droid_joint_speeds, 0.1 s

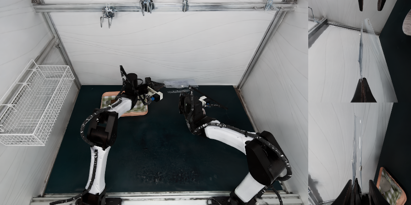R joints 33 96 62 20 28 97, 462 -96 235, 97 8 -23, -23 -2 -97, 27. L joints -17 132 101 26 54 83, 546 7 229, 34 -94 -5, -20 -2 -98, 1. Camera -129 61 886, 64 -1 -77, -1 -100 0

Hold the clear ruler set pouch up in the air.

[0.00, 0.00, 0.01, 0.01, 0.00, 0.00, 0.70, 0.00, 0.00, 0.00, 0.00, 0.00, 0.02, 1.00]
